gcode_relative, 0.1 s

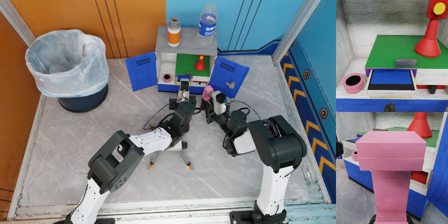R 462 -167 82, 88 46 -8, 46 -89 0, 26. L 489 -69 133, 98 -13 -13, -13 -99 0, 0. Camera 2 18 860, 47 -3 -88, -5 -100 0

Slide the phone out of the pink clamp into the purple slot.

T1 G91 G1 X0.0 Y0.0 Z0.4 A0.0 B0.0 C0.0 S15.6
T2 G91 G1 X0.8 Y0.3 Z0.1
